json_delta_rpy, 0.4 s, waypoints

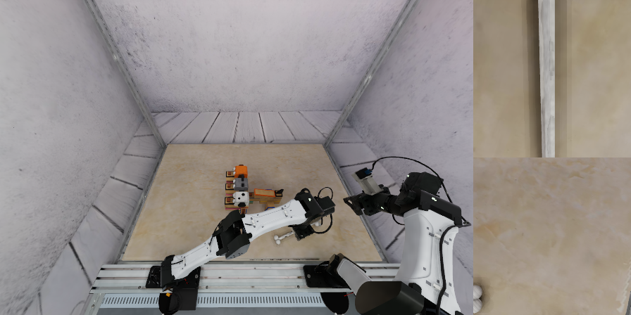R 230 -397 236, 59 6 -80, 32 -94 16, 83. L 156 -189 85, 1 -12 -99, -93 -36 4, 53. Camera -43 62 784, 65 0 -76, 0 -100 0

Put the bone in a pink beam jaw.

{"right": {"position": {"x": -0.2, "y": 0.2, "z": -0.3}, "rotation": {"roll": -0.2, "pitch": 0.1, "yaw": 0.0}, "grip": 0.91}, "left": {"position": {"x": 1.5, "y": 1.6, "z": -12.7}, "rotation": {"roll": 2.3, "pitch": -1.4, "yaw": -0.1}}}
